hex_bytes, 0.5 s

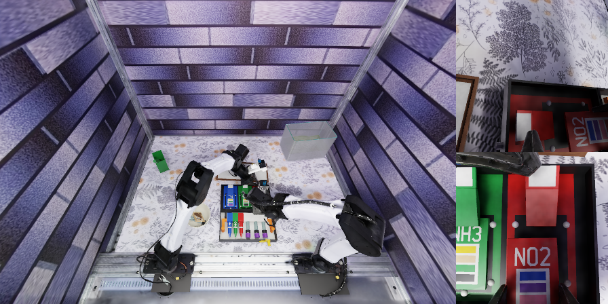R 158 833 375, -2 86 51, 100 2 0, 43. L 150 821 480, 73 64 -26, -3 -35 -94, 0. Camera 886, 0 76 65, 100 0 0

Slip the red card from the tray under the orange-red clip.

7FA7FE805800800800AA28027FC7F780C80A800FFF
